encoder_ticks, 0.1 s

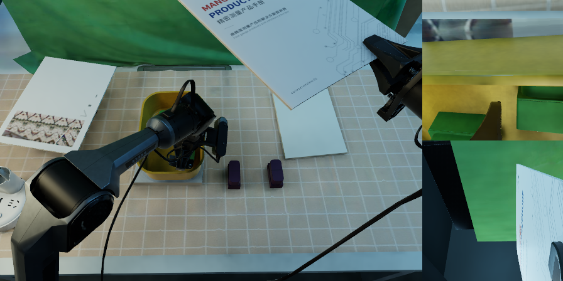R joints -13 60 -59 88 45 6, 328 -214 432, 85 53 2, -1 5 -100, 4. L joints -41 120 -95 20 67 50, 382 82 58, 22 19 -96, -97 12 -20, 76. Camera -4 5 732, 52 1 -86, 1 -100 -1
1899,2735,1373,3051,2564,2120,4,1581,3412,970,2279,2809,2615,76

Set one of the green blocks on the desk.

1899,2735,1373,3051,2564,2120,0,1582,3426,970,2274,2801,2611,71
